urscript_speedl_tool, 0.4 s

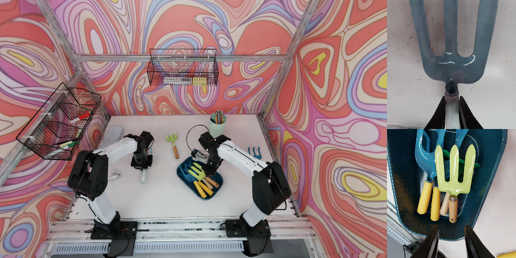R 80 784 366, -10 99 -2, 57 7 82, 37. L -273 844 410, -6 100 -4, 100 6 1, 20. Camera 899, 0 77 64, 100 0 0

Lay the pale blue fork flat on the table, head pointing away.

speedl(in_tool([0.003, 0.001, 0.122, 0.01, -0.11, -0.02]), a=5) # right
rq_move(160) # right
speedl(in_tool([0.002, 0.004, 0.060, 0.01, -0.03, -0.02]), a=5) # left
rq_move(237) # left
